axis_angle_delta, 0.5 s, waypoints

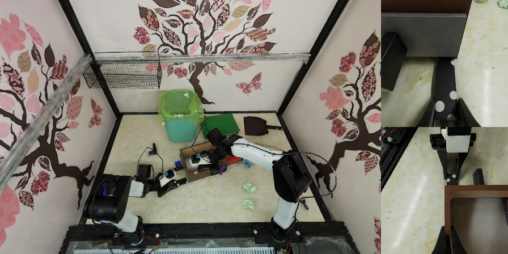R 254 20 115, -20 64 -74, 95 30 0, 7. L 229 152 14, 26 -80 -54, -95 -30 -1, 28. Camera -124 62 889, 64 0 -76, -2 -100 -1

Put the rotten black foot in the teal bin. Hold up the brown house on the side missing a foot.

right position: 0.2 -0.2 0.3; rotation: -0.71 0.64 -0.29 1.6; gripper: 0.0
left position: -2.5 6.9 -0.1; rotation: -0.50 0.09 -0.86 0.8; gripper: 0.0
